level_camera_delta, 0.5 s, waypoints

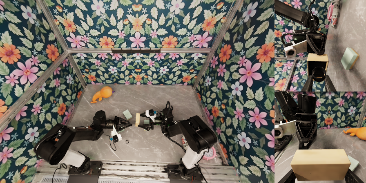R 1 699 364, -100 5 8, 8 3 100, 75. L -78 692 334, 99 11 3, -10 99 -11, 21. Camera 853, -2 74 67, 100 3 0

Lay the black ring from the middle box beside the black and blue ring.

R501498501501500501497 L486567450449486529496
